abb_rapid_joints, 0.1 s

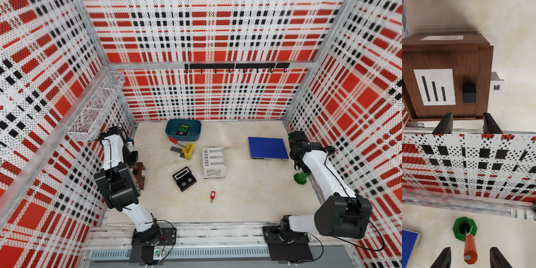R joints -6 77 66 -64 45 70, 252 -446 200, 13 -72 -68, -99 -16 -1, 38. L joints 26 101 89 -78 1 20, 292 439 144, 1 0 -100, 10 -100 0, 29. Camera -138 87 896, 65 -1 -76, -1 -100 0
T_ROB_R: MoveAbsJ [-5.7,77.2,66.2,-63.8,44.6,69.7], vmax, fine, tool0;
T_ROB_R: g_MoveTo 38.2;
T_ROB_L: MoveAbsJ [25.7,100.7,89.1,-78.1,0.5,20.0], vmax, fine, tool0;
T_ROB_L: g_MoveTo 29.3;

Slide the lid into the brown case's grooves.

T_ROB_R: g_MoveTo 38.8;
T_ROB_L: MoveAbsJ [25.4,100.1,89.2,-78.8,-0.1,19.2], vmax, fine, tool0;
